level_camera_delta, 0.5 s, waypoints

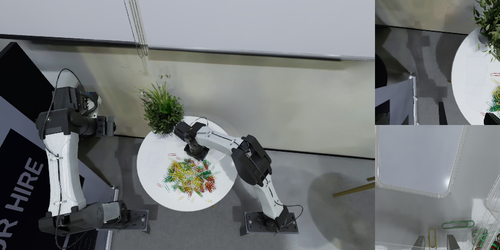R 33 905 393, 8 100 6, 84 -3 -55, 23. L -327 617 383, 2 88 47, 100 -2 0, 92. Camera 924, -2 84 54, 100 2 0

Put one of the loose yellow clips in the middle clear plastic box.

R498508501501498500501 L500500500
